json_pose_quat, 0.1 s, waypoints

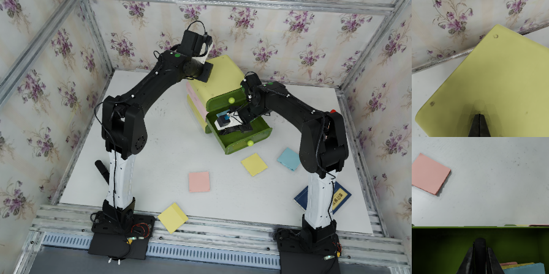R 340 -8 127, -14 63 -76, 83 50 26, 12. L 526 88 240, 68 -27 -68, -37 -93 -1, 0. Camera -196 28 875, 56 3 -83, 9 -100 2
{"right": {"position": [0.340, -0.008, 0.127], "rotation": [0.219, -0.424, -0.838, -0.265], "gripper": 0.012}, "left": {"position": [0.526, 0.088, 0.240], "rotation": [0.072, 0.900, -0.176, 0.393], "gripper": 0.000}}

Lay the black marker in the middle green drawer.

{"right": {"position": [0.337, -0.009, 0.098], "rotation": [0.215, -0.434, -0.840, -0.244], "gripper": 0.026}, "left": {"position": [0.522, 0.089, 0.226], "rotation": [0.072, 0.908, -0.180, 0.371], "gripper": 0.001}}
